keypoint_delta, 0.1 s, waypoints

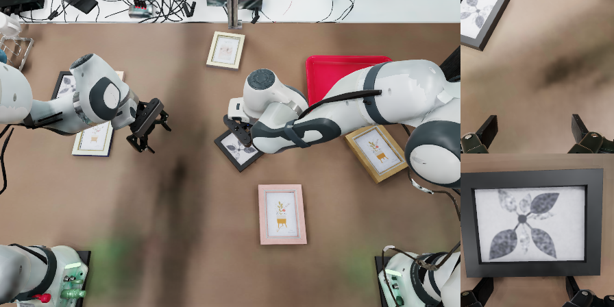R 62 967 442, 0 100 0, -63 0 78, 89. L -255 897 399, 37 90 -23, -51 -1 -86, 89. Camera 973, -2 93 37, 100 3 0

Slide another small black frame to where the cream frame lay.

R471500491518500511486501492 L500500500501500499499501500
